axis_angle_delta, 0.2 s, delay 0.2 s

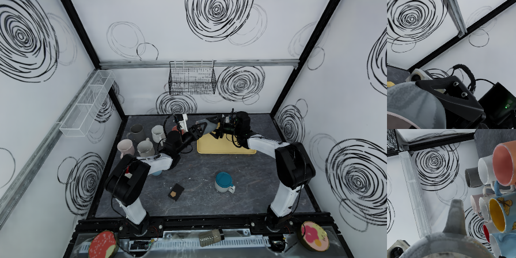R 438 -28 236, 39 91 -14, -22 -6 -97, 73. L 396 5 279, 64 -75 15, -50 -27 82, 44. Camera -131 69 875, 65 -2 -76, -3 -100 0

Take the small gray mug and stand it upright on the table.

right position: 0.0 0.0 0.0; rotation: -0.28 0.94 -0.17 0.3; gripper: 3.1
left position: 0.7 -0.6 -0.7; rotation: 0.70 0.71 0.12 1.2; gripper: 0.0
